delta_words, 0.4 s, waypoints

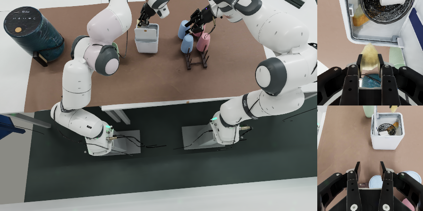R 154 856 708, -70 71 -6, -1 7 100, 43. L -119 909 796, -55 84 2, 3 5 -100, 28. Camera 1098, -1 96 29, 100 1 0

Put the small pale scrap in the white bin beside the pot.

R right 0 tipaway 0 open 1 L right 4 down 6 away 2 tipleft 2 close 28
